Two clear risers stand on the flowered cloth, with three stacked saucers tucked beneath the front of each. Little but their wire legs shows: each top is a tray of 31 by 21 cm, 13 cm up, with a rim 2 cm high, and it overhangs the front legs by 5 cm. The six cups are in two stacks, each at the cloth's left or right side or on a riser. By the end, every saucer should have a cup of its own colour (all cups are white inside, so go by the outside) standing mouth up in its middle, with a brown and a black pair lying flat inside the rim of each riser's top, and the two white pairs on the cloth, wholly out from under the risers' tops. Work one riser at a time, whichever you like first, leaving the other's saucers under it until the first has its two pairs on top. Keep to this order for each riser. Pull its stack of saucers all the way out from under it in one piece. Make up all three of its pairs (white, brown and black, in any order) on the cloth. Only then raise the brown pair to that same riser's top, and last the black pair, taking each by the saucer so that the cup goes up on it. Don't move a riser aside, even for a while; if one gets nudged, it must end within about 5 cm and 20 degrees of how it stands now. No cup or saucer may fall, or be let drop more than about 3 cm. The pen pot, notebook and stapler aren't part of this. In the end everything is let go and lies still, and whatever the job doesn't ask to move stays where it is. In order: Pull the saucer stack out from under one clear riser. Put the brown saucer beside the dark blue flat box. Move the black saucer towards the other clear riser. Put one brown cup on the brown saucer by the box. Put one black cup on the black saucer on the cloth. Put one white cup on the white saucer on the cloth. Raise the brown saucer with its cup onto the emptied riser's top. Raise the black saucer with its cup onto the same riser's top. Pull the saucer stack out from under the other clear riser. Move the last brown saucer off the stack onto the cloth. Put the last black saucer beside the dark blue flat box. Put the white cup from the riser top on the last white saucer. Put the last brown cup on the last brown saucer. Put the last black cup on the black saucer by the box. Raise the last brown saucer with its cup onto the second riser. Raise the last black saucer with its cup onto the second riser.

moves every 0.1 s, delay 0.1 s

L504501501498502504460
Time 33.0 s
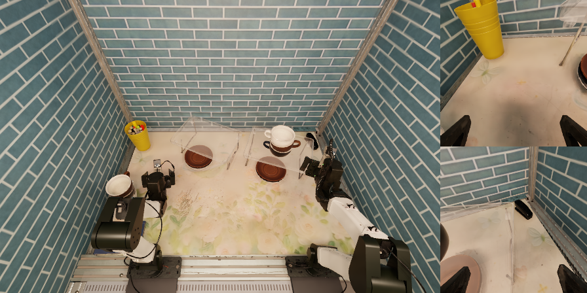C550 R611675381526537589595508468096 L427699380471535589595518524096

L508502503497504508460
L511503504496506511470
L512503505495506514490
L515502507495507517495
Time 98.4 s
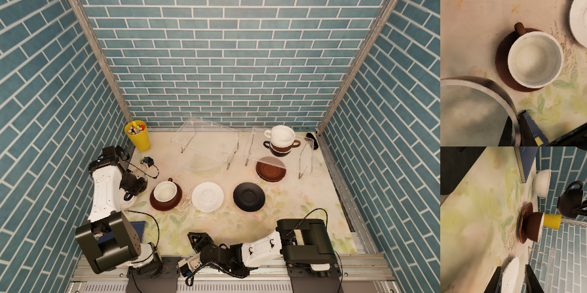C550 R471705309428541556467409525028 L427683350519595526580500440007

L534494503502515501493
L537496503502515501493
L535496503502514501493
L537497503503515500493
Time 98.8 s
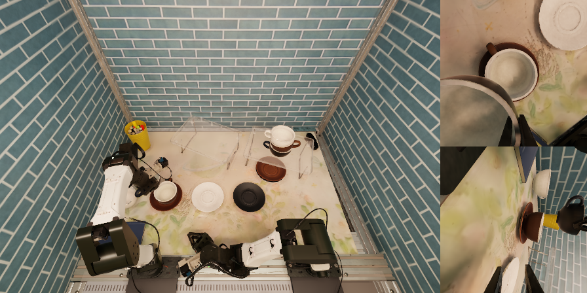C550 R471705309428541556467409525028 L439682350523595522568501426007

L537497504503515500493
L534498504503513500493
L537497507503513500493
L538497509503512499493
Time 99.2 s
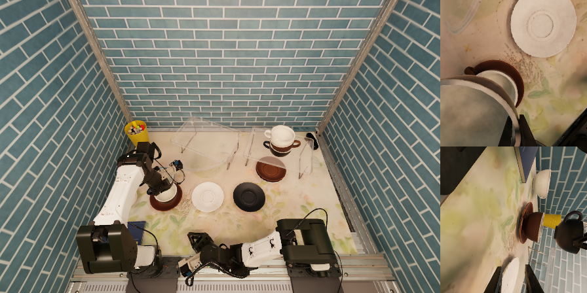C550 R471705309428541556467409525028 L449682349526595518556501417007

L540496511504512499493
L542497513504513499493
L544498515504514499493
L539496516505512498493
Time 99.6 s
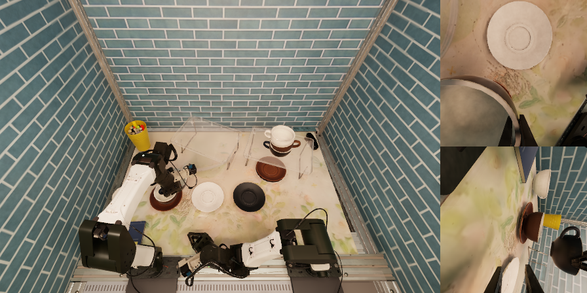C550 R471705309428541556467409525028 L462683347528595512542499409007

L541496516506513498493
L543496515506514498493
L543496515506515498493
L546498514506516497493
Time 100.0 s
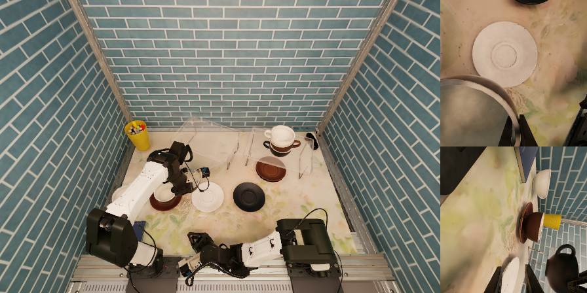C550 R471705309428541556467409525028 L474684347530595507526499404007

L547499513506516496493
L547498512506516496493
L550499511505517495493
L551499510505518495493
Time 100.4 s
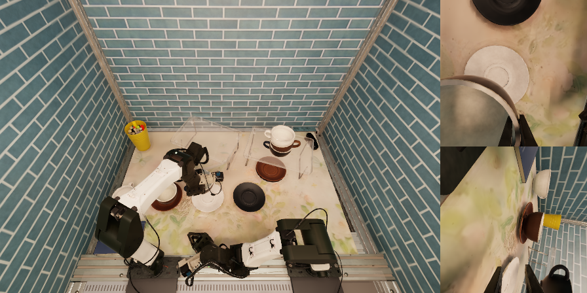C550 R471705309428541556467409525028 L488686347531595502508499400007

L550500509504517494493
L552501508504518494493
L554502507504518494493
L551503507504517495493
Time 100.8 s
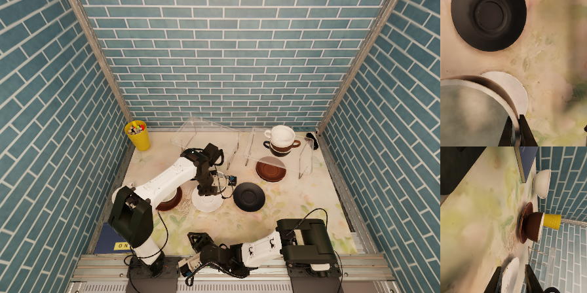C550 R471705309428541556467409525028 L499688346531595497492499400007

L552505505503517494493
L552506504503518495493
L549506504503517495493
L550509500502518495493
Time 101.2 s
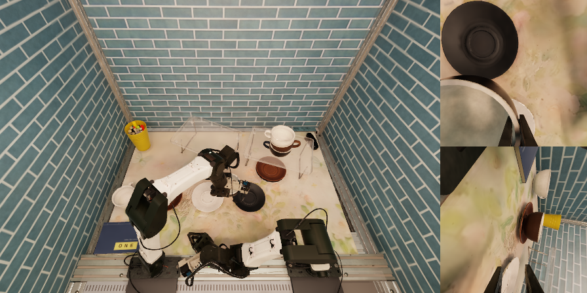C550 R471705309428541556467409525028 L512692345530595492476500403007

L549511497500519496493
L543509497500517497493
L543510497500516496493
L539510496500515496493
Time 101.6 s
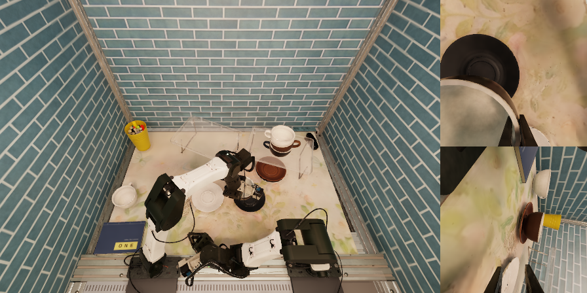C550 R471705309428541556467409525028 L525696344529595488459500409007

L533507498500512496493
L523512501500507496493
L514515502500503497493
L510517504500502497493
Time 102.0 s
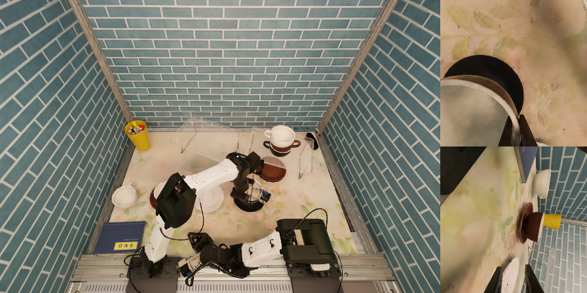C550 R471705309428541556467409525028 L532699343528595485451501413007

L509519505500501497493
L508519506
L508515506
L507513506500501498493
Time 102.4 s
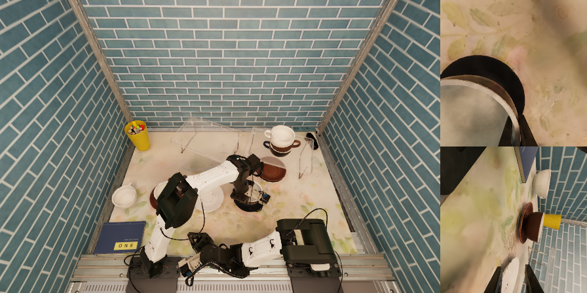C550 R471705309428541556467409525028 L532703343528595485450501413007

L505513505500500499493
L503514505500500500493
L501516504499500501493
L501516505
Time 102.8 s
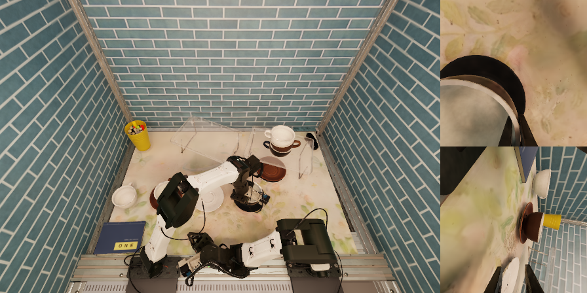C550 R471705309428541556467409525028 L532704343528595485450500413007

L502514506
L502511506
L504509506
L504509505
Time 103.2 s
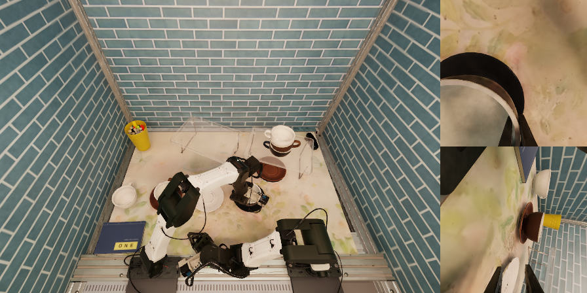C550 R471705309428541556467409525028 L531706343527595484451499413007

L504509505
L504508505
L504507505
L503504503
L502501502
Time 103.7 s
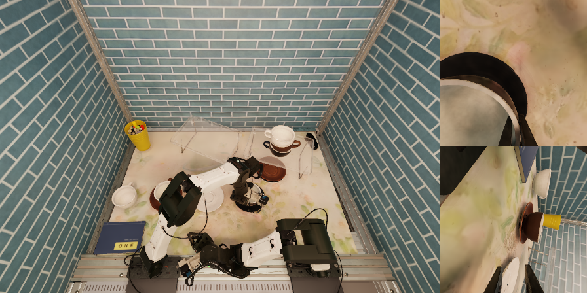C550 R471705309428541556467409525028 L532708344527595484451499413007

L502498501
L502497501
L501497500
L501498500
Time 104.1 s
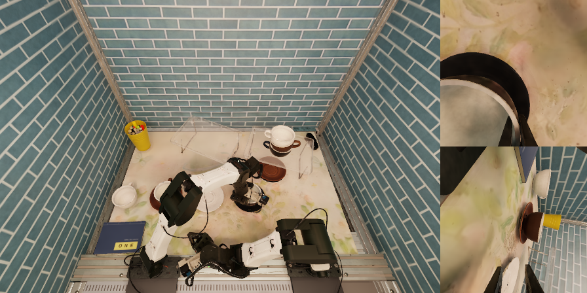C550 R471705309428541556467409525028 L532708344527595484450500413007

L501498500
L501498500
L501498500
L501498500
L501498500
L500498500
L501498500
L501498500
L501498500
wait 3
L499500499499500501519
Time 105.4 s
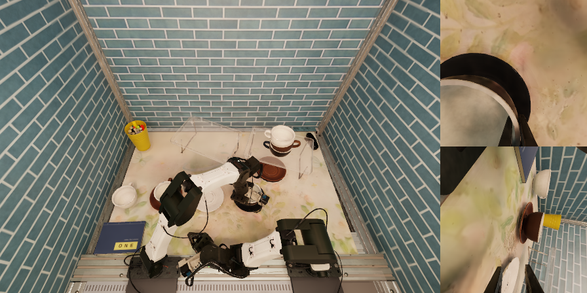C550 R471705309428541556467409525028 L532708344527595485450500413007

L499499499499500501519
L499500499499500501516
L496505496
L495506496498500502500
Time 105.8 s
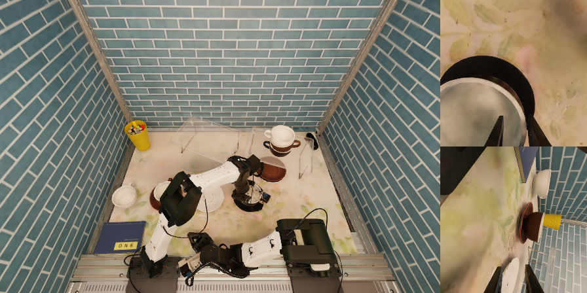C550 R471705309428541556467409525028 L534706346529595486450503413025

L495506496498499502500
L496490497499500501500
L497473498500500500500
L499463500
L502456502503500497500
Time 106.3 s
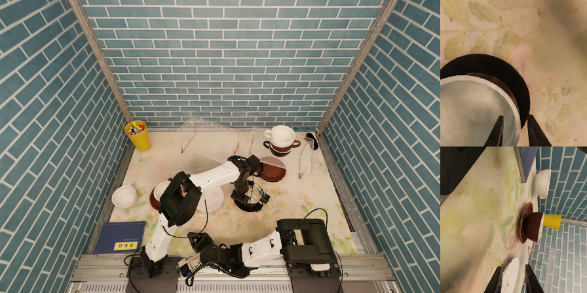C550 R471705309428541556467409525028 L533705345528595485450500413026

L485465499500497499500
L467475495497494501500
L455480494494492503500
L462486495495493502500
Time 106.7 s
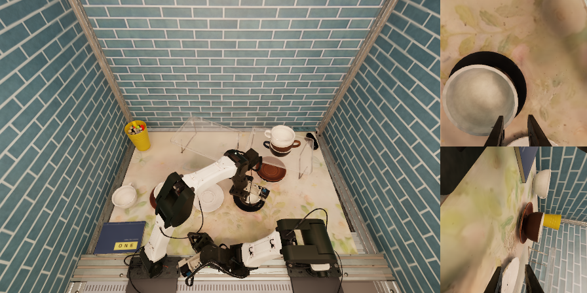C550 R471705309428541556467409525028 L529696345529595485453500412026

L464488495496494502500
L463490494496496503500
L457488494496496504500
L467488497498497502500
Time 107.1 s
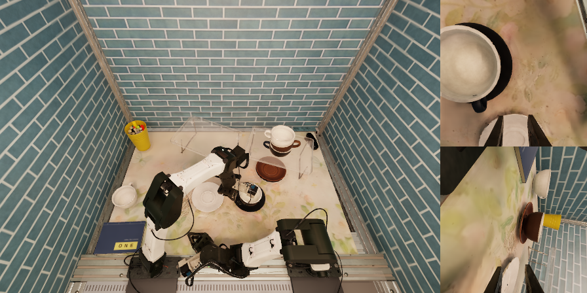C550 R471705309428541556467409525028 L517694345527595482460494409026

L466490498498496503500
L463492498498496504500
L455494498498494506500
L462494499499495505500
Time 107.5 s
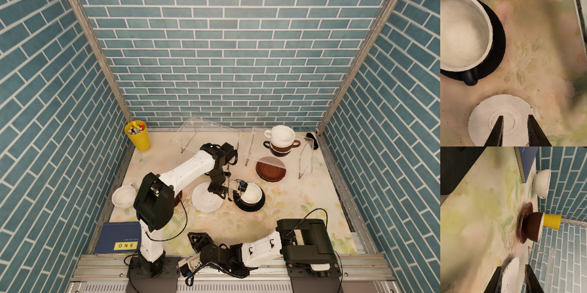C550 R471705309428541556467409525028 L504692346525595480467489406026

L461494499500495506500
L459495499500495506500
L452496499500494507500
L447496500501492507500
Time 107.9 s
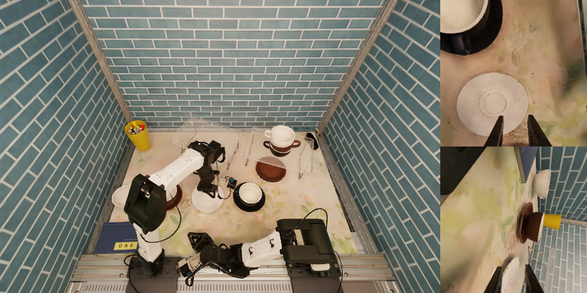C550 R471705309428541556467409525028 L495691346523595481473487405026

L447497499501492508500
L448498498501493508500
L463498497501496507500
L463499497501496507500
